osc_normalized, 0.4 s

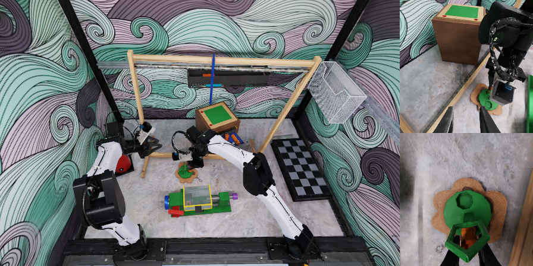R 356 117 59, -5 40 -92, 99 13 0, 19. L 386 256 210, 46 -77 -45, -85 -53 5, 30. Camera -128 68 888, 65 0 -76, -1 -100 0

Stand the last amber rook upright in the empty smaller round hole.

[-0.183, -0.341, 0.337, -0.102, 0.116, -0.140, 0.68, 0.000, 0.000, 0.000, 0.000, 0.000, 0.000, 0.36]
